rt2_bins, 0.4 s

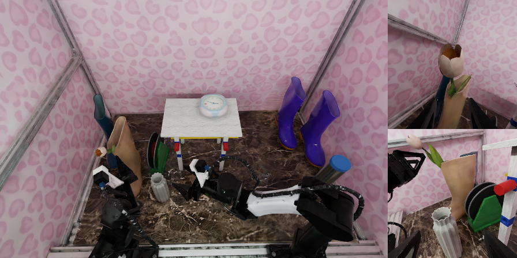R 224 111 208, 44 90 -6, 88 -44 -19, 83. L 238 339 293, 87 45 21, 38 -88 29, 44. Camera -119 55 892, 64 1 -77, -1 -100 -2

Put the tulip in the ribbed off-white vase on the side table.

0 118 155 69 107 113 138 17 128 128 128 128 128 128 135
